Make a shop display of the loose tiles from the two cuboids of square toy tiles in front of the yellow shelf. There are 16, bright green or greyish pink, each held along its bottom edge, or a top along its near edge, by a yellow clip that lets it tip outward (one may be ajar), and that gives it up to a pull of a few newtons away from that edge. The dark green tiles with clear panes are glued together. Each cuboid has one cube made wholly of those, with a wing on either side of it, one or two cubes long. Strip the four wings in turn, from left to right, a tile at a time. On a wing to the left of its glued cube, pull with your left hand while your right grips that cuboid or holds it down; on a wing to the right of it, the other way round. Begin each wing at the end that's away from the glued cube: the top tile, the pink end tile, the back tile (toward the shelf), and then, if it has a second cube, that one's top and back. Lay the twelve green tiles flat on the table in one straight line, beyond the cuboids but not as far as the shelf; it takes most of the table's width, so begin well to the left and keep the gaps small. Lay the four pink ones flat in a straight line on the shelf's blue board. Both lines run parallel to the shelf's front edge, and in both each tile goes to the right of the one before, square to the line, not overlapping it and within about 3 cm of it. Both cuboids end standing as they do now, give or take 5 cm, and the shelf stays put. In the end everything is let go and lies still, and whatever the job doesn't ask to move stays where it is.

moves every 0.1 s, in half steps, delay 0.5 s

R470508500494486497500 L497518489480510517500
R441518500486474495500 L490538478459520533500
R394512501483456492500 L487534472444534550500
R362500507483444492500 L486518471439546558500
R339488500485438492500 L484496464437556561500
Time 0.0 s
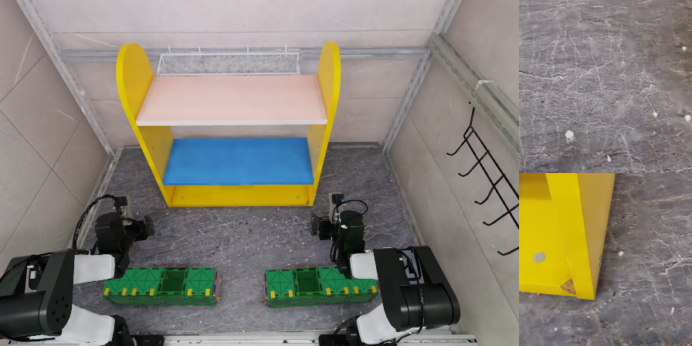C550 R554697375487545588599504512094 L399697371485549586599501517093

R328486487487434491500 L483486453431562562500
R327486468485434489500 L484478434429568557500
R329484456487434488500 L486472420426572555500
R337480442487436488500 L492466398426578549500
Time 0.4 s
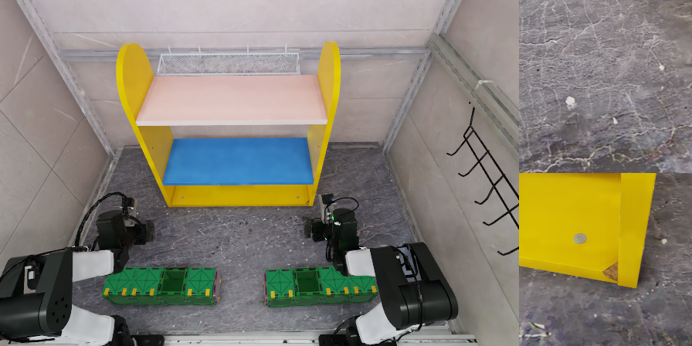C550 R545699375477551583597503525094 L399702369486562577599516505093

R341478431487436488500 L496458386424582545500
R349476417489436488500 L502450367424586536500
R352474407489438488500 L507446352422588529500
R363472392491438489500 L514450332419588518500
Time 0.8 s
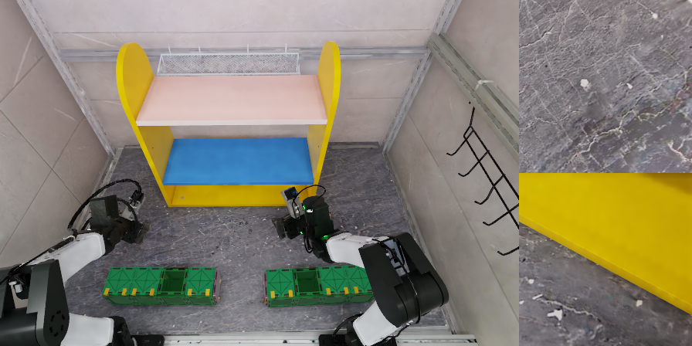C550 R517696374452556568582501557094 L396697366486577562587540470093

R370468385491440489500 L522456315414590511500
R383464376494442489500 L528462315418582501500
R392462372494442489500 L531464323423576495500
R403462369497446492500 L530480368444556490500
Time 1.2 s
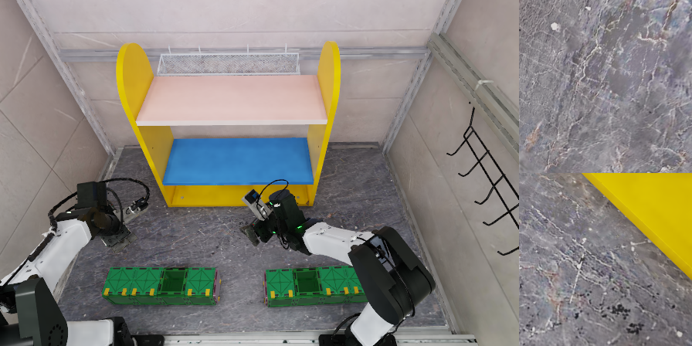C550 R490690364436561547559500581094 L395687355486590542558541430093

R409462371497450494500 L530494414463538488500
R422474389500460497500 L528516439471522487500
R429482409501470501500 L530530452472514486500
R459514438500482497500 L526528459475510488500
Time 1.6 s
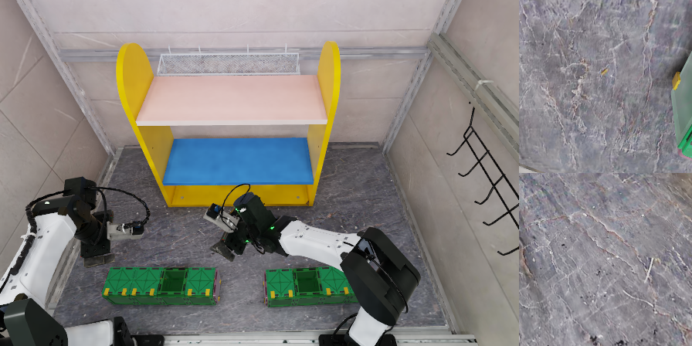C550 R468684346427564523531500595094 L397679335491598515522516404093

R481538458497490492500 L521520465480508490500
R492528482498498493500 L518508471485506492500
R498518493 L516506471487504491500
R498508496 L516506471487504491500
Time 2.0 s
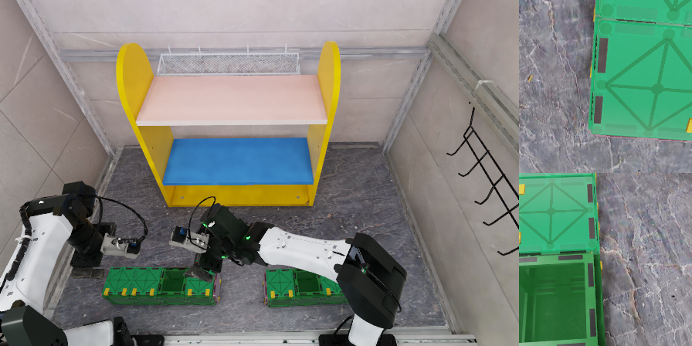C550 R452678327424565505506499600094 L399678326494600501505502400093

R500506497 L516504471487504494500
R500506497 L513504474488502495500
R500506497 L507502480490502496500
R500506497 L505500488494500497500
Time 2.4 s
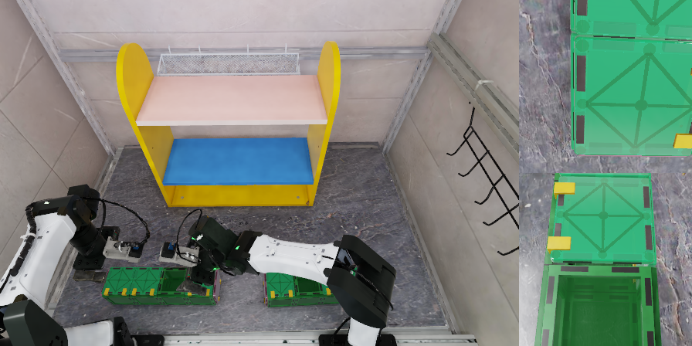C550 R449682320426567500499500600094 L400681324496600497503497400093

R499504499 L503500494
hold
hold
hold
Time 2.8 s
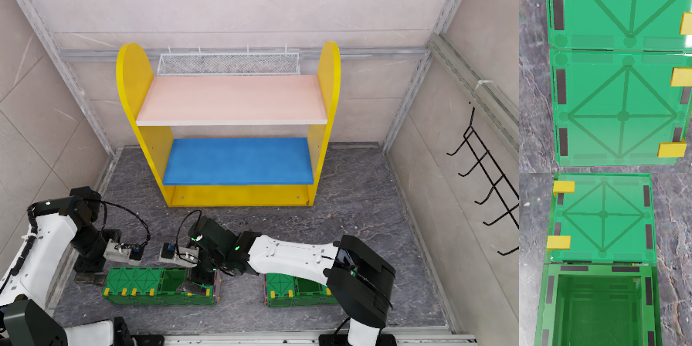C550 R449682320426567500500500600094 L402681322498600494502494400093

hold
hold
hold
hold
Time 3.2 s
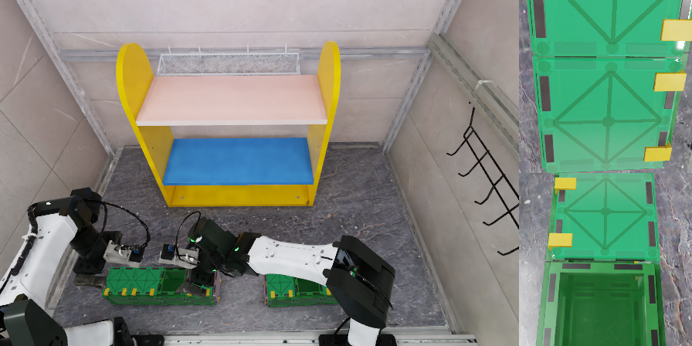C550 R449683320427568500500500600094 L402681321499600492502492400093

R480502504502500504500 L500520506504504501500
R461508508502502507500 L502538510507508501500
R451514507502502507500 L503550511507506501500
R448510504503502508500 L501548517510502501500
R459504503505502513500 L500542518511502502500
R469502502505500513500 L498540517510502501500
R479510505505500513500 L499534513507502501500
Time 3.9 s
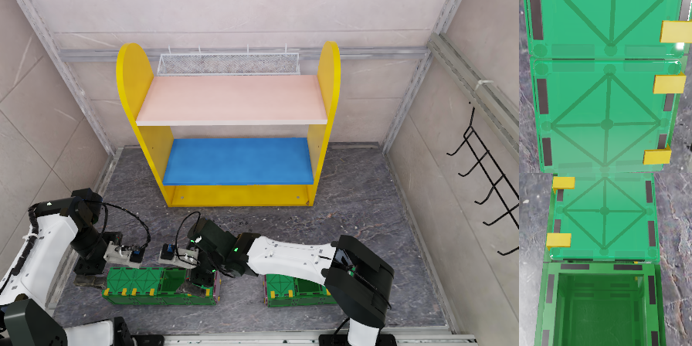C550 R448684320427568500500500600094 L402683320499600491501491400093

R487526505503500508500 L499530507503500500500
R500546500500502500500 L499520507
R506554497498502496500 L499510507
R504534498 L499504510
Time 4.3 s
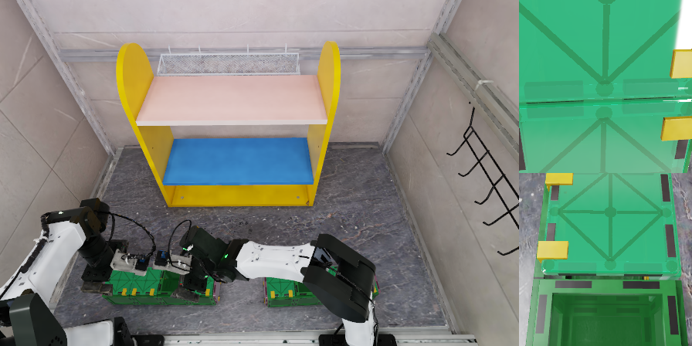C550 R443690319427568500500500600094 L403691319500599490500490401093

R500514500 L499502510
R497498503 L499502507
R497494503 L499502507
R499496501 L499500504
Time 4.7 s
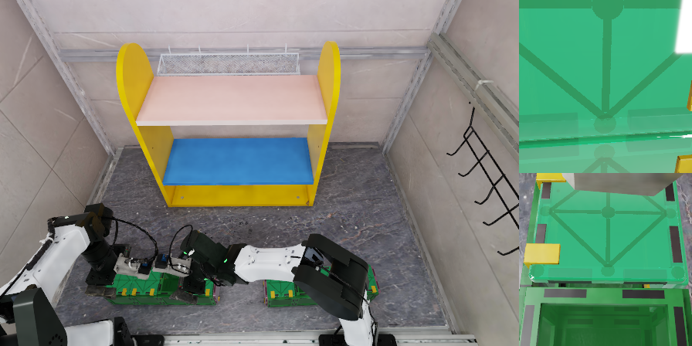C550 R442696319425566501501500600094 L403696319500599489500489401093

hold
hold
hold
hold
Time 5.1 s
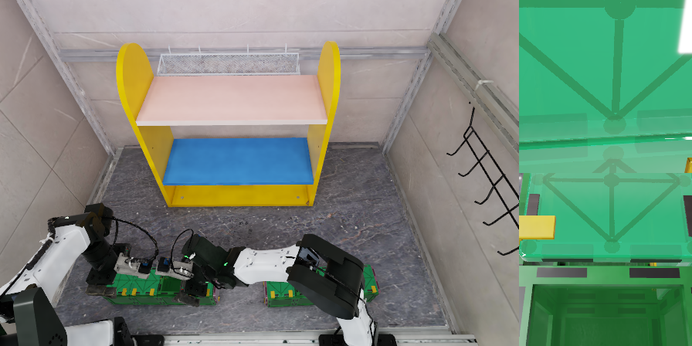C550 R442699319426567501501500600094 L403696319500600490500490400093

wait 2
R500498500500500500474 L500500500500502500466
R500498500500500500475 L500500500501502501466
R500498500500500500487 L500500500501500501482
R501498501500500500488 L500500500501500501490
R500498500500500500488 L499500501500500500490
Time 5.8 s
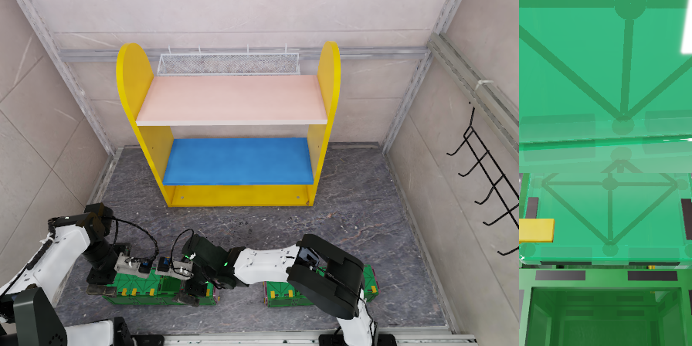C550 R442699319426567501501500600094 L403696320500600491499491400093

R500498500500500500488 L499500501500500500490
L499500499
L500500497
R507510498498500496490
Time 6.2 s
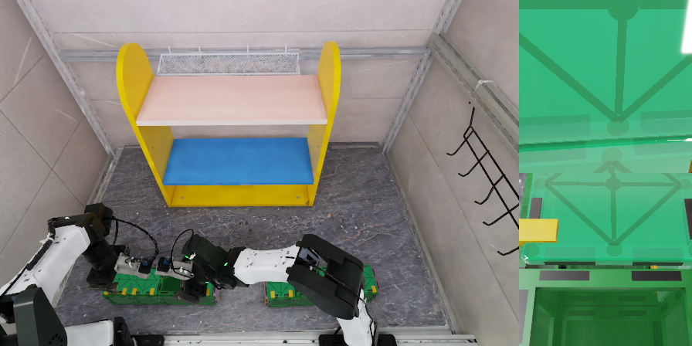C550 R442699319426567501501500600081 L403696320500600491499491400070

R514522496497500489490
R523540478492494485490 L498500514507500501490
R533556460488488478490 L497498530513500501490
R544574454484488470490 L495496547520500502490
R555590448481488464490 L495496563526500502490
R557590449481488464490 L494494573526500502490
R557590449481488464490 L494492581527500503490
R555590448481488464490 L496492582523500502490
R557590449481488464490 L498492568513498501490
R541566461486490474490 L502490542499498499490
R525544472491492483490 L503490527490498499490
R514518488497496492490 L505488513487496499490
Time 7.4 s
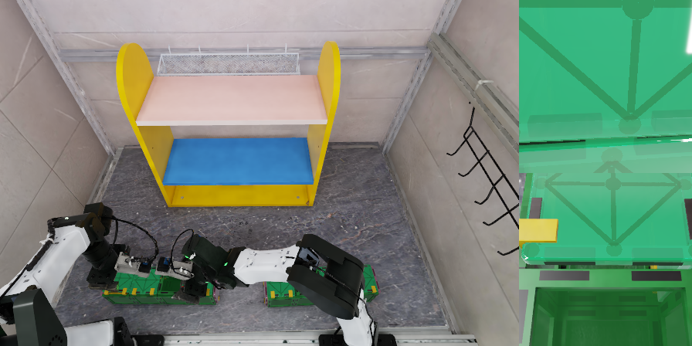C550 R442699319426567501501500600081 L403696322499600494499494400070

R500494503500500500490 L504486498484496499490
R500496503 L503486494487496499490
L500488494492496500490
L500492497494496500490
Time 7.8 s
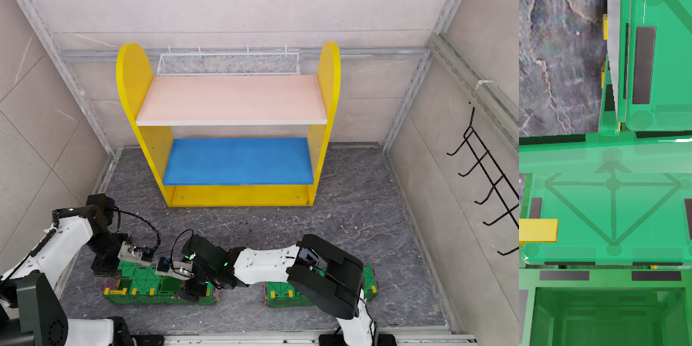C550 R442699319426567501501500600081 L403696330499600499497499400070

L501492499
L500494500
L499494501
L500494503
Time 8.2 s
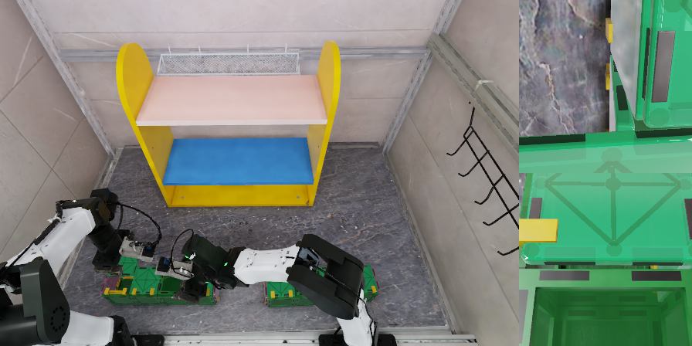C550 R442699319426567501501500600081 L403695331500600494497494400070

L499496501
hold
hold
hold
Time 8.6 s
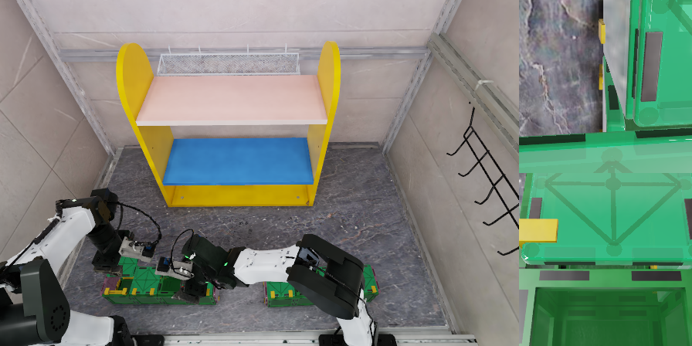C550 R442699319426567501501500600081 L403695331500600492498492400070

hold
hold
hold
hold
